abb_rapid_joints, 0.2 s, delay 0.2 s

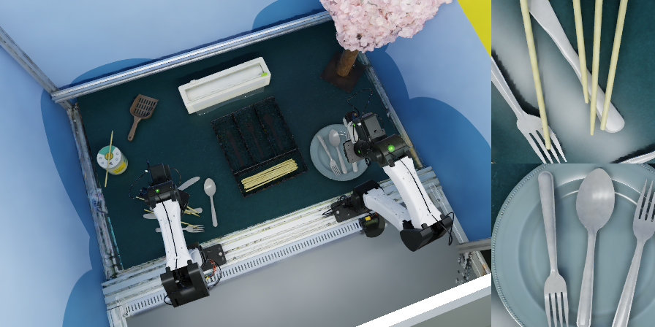R joints 7 47 58 -78 3 7, 164 -293 189, 39 0 -92, 0 -100 0, 22. L joints -1 66 54 -77 2 -49, 169 298 122, 1 -2 -100, 73 -68 2, 15. Camera -124 168 1364, 28 -10 -95, -33 -94 0
T_ROB_R: MoveAbsJ [7.2,47.2,57.6,-78.0,2.9,6.6], vmax, fine, tool0;
T_ROB_R: g_MoveTo 22.4;
T_ROB_L: MoveAbsJ [-0.7,65.8,54.1,-77.0,1.5,-48.7], vmax, fine, tool0;
T_ROB_L: g_MoveTo 14.9;

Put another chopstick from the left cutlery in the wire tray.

T_ROB_R: g_MoveTo 23.1;
T_ROB_L: MoveAbsJ [7.0,65.0,53.5,-78.5,1.2,-46.0], vmax, fine, tool0;
T_ROB_L: g_MoveTo 14.6;
